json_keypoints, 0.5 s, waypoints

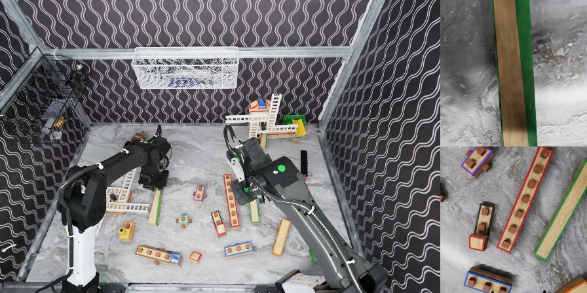R 249 -165 255, 34 20 -92, 50 -87 -1, 33. L 370 153 40, -4 2 -100, -7 -100 -2, 33. Camera -101 -108 914, 62 1 -79, 1 -100 -1
{"right": {"points": [208.0, -189.9, 365.2, 235.7, -142.6, 255.2, 261.8, -188.2, 254.7]}, "left": {"points": [374.6, 150.4, 159.9, 368.2, 126.1, 39.5, 372.1, 179.4, 40.5]}}

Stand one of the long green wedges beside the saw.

{"right": {"points": [208.2, -189.8, 365.9, 235.9, -141.9, 256.1, 262.5, -188.5, 255.6]}, "left": {"points": [373.6, 149.0, 145.0, 371.4, 122.9, 24.9, 375.3, 175.7, 25.1]}}
